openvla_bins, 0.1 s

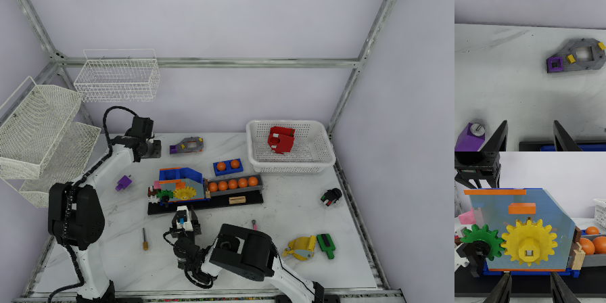R -149 206 878, -13 -76 64, 99 -10 8, 41. L -297 -4 965, -9 4 99, 99 -4 9, 46. Camera 891, 1 -65 -76

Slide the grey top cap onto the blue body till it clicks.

128 128 128 128 128 128 115 133 128 137 130 128 127 126
